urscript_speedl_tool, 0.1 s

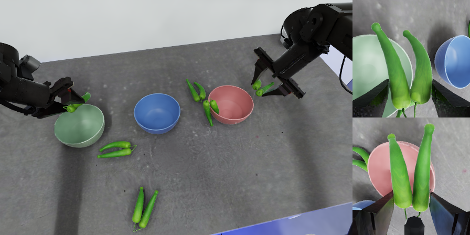R 241 449 425, -34 93 14, 63 33 -70, 41. L -280 450 365, 46 81 38, 85 -52 9, 47. Camera 607, 0 81 58, 100 0 0

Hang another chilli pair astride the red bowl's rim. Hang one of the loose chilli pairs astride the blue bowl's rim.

speedl(in_tool([-0.131, 0.046, -0.041, 0.17, -0.84, 0.88]), a=5) # right
rq_move(255) # right
speedl(in_tool([-0.148, 0.227, 0.050, -0.26, -0.28, -0.73]), a=5) # left
rq_move(244) # left
